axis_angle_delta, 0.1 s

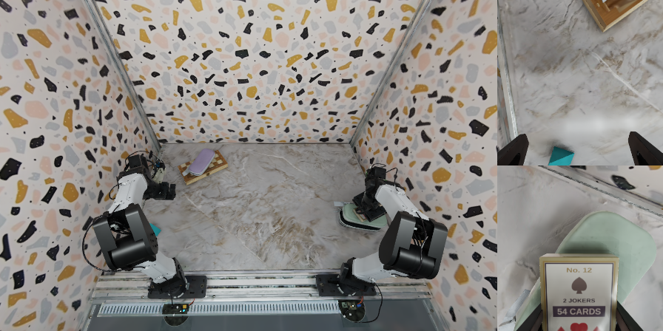R 254 -442 94, 11 -31 -95, -93 -36 0, 57. L 324 410 120, 34 -2 -94, -4 -100 1, 94. Camera -145 62 870, 64 -2 -77, -1 -100 1

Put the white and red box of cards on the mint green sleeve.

right position: -0.2 0.1 -0.3; rotation: 0.00 0.77 0.63 0.4; gripper: 2.2
left position: 0.0 0.0 0.0; rotation: -0.87 -0.32 -0.38 0.1; gripper: 9.4
